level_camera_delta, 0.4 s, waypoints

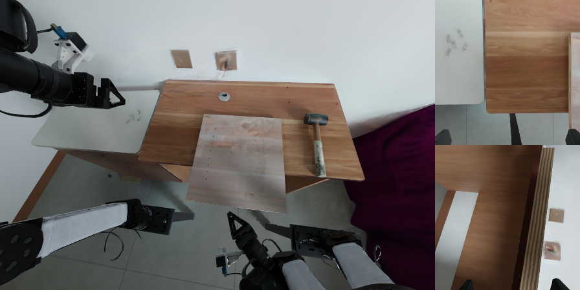R 13 563 -10, -55 28 79, -18 -96 22, 64. L -318 269 271, 6 89 45, 99 0 -12, 95. Camera 570, -6 90 44, 100 7 0

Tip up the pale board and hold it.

R499494500502502503499
